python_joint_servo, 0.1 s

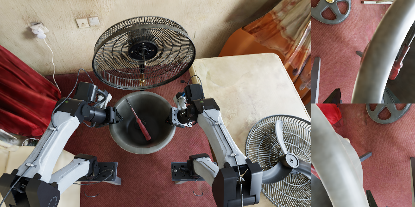R joints 9 64 47 -59 -30 15, 192 -113 121, 12 53 -84, -1 -85 -53, 20. L joints -10 61 50 -63 26 -16, 190 122 140, 17 -47 -86, 0 -88 48, 58. Camera -99 -42 842, 47 -1 -88, -1 -100 1
right.servo_j([0.160, 1.120, 0.813, -1.027, -0.523, 0.267])
right.gripper.move(0.020)
left.servo_j([-0.178, 1.065, 0.873, -1.099, 0.448, -0.285])
left.gripper.move(0.058)

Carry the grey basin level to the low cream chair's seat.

right.servo_j([0.160, 1.124, 0.814, -1.026, -0.529, 0.269])
right.gripper.move(0.000)
left.servo_j([-0.197, 1.082, 0.822, -1.043, 0.483, -0.302])
left.gripper.move(0.057)
